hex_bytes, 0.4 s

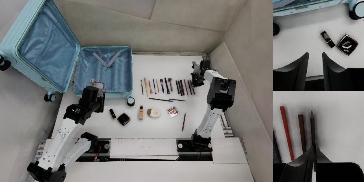R 421 945 601, -3 91 41, 100 1 6, 6. L -210 776 364, 11 74 66, 98 1 -17, 28. Camera 965, 0 86 51, 100 0 0

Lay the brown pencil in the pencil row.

7F47F880C8047EE802FFF800800800800800800B45
